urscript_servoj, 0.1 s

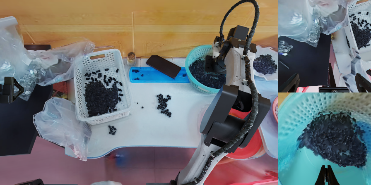R joints -23 124 107 -54 -8 -14, 469 -404 98, 37 -1 -93, -12 -99 -3, 6. L joints 12 77 98 -84 5 12, 273 272 297, 45 0 -89, -2 -100 -1, 93. Camera 40 -101 728, 46 0 -89, -1 -100 0
servoj([-0.3944, 2.1566, 1.8700, -0.9350, -0.1318, -0.2504]) # right
rq_move(238) # right
servoj([0.2109, 1.3434, 1.7051, -1.4732, 0.0887, 0.2075]) # left
rq_move(0) # left

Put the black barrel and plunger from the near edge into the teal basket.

servoj([-0.3984, 2.2272, 1.9089, -0.9116, -0.0782, -0.1982]) # right
rq_move(255) # right
